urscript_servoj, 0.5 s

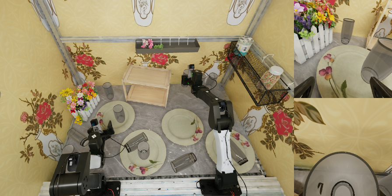R joints 6 141 115 6 0 0, 695 -240 142, 93 8 -35, 9 -100 0, 64. L joints 3 78 4 61 -2 -10, 327 331 104, 97 10 -22, 13 -98 14, 91. Camera -125 61 887, 64 0 -77, -2 -100 -1
servoj([0.1078, 2.4527, 2.0038, 0.0971, 0.0068, 0.0071]) # right
rq_move(74) # right
servoj([0.0529, 1.3584, 0.0761, 1.0608, -0.0375, -0.1675]) # left
rq_move(0) # left

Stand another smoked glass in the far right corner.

servoj([0.0956, 2.5487, 2.0414, 0.1342, 0.0646, 0.0246]) # right
rq_move(189) # right
